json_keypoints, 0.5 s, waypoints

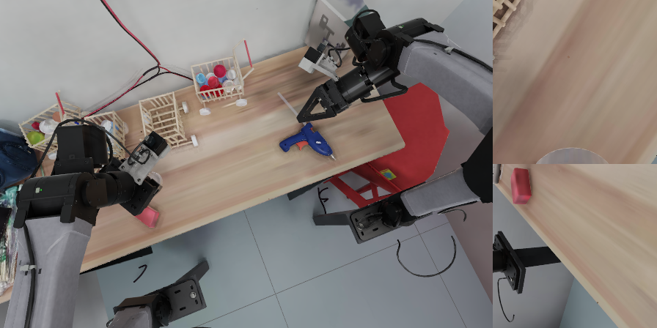R 282 -165 169, -4 83 -56, 24 -53 -81, 67. L 263 205 161, 14 -27 -95, -84 -54 2, 42. Camera 104 45 760, 20 -8 -98, -36 -93 0
{"right": {"points": [286.8, -265.0, 235.7, 271.5, -142.2, 204.4, 292.5, -188.6, 133.6]}, "left": {"points": [245.9, 237.3, 275.9, 237.0, 188.9, 162.2, 289.0, 222.0, 160.7]}}

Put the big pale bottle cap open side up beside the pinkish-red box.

{"right": {"points": [293.6, -259.6, 242.4, 251.2, -149.1, 194.2, 292.8, -195.5, 131.8]}, "left": {"points": [238.6, 251.4, 278.4, 226.2, 220.8, 160.2, 270.9, 246.2, 160.1]}}
